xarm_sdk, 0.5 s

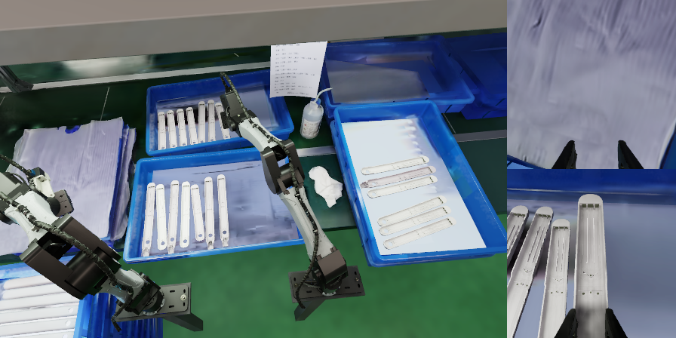R 654 -20 70, 76 9 -65, 13 -99 2, 25. L 259 496 166, 45 18 -88, 38 -93 1, 36. Camera -170 -40 939, 54 -4 -84, -10 -100 -2
right.set_servo_cartesian([654.4, -19.7, 70.4, 178.6, -49.8, 8.3])
right.set_gripper_position(229)
left.set_servo_cartesian([258.8, 495.8, 166.1, 179.5, -28.8, 22.5])
left.set_gripper_position(326)

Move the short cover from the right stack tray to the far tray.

right.set_servo_cartesian([654.3, -20.5, 30.4, 178.9, -48.2, 9.1])
right.set_gripper_position(127)
left.set_servo_cartesian([259.1, 495.8, 166.4, 179.5, -28.8, 22.5])
left.set_gripper_position(317)
